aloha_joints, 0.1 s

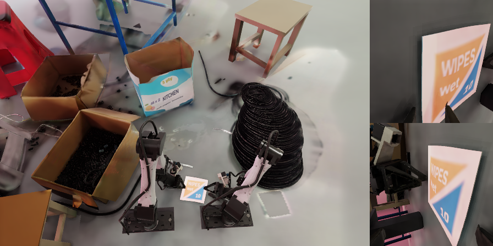R joints -40 159 41 -21 -58 -52, 155 -114 51, 24 90 -35, -11 -33 -94, 92. L joints -9 139 38 5 40 8, 194 31 25, -17 -62 -77, -20 -74 64, 28. Camera -149 1 1165, 56 -1 -83, -5 -100 -2
[-0.164, 2.425, 0.663, 0.091, 0.699, 0.139, 0.30, -0.703, 2.769, 0.713, -0.373, -1.005, -0.913, 1.00]

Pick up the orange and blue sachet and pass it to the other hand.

[-0.161, 2.463, 0.683, 0.089, 0.699, 0.143, 0.30, -0.698, 2.787, 0.730, -0.370, -1.020, -0.917, 1.00]
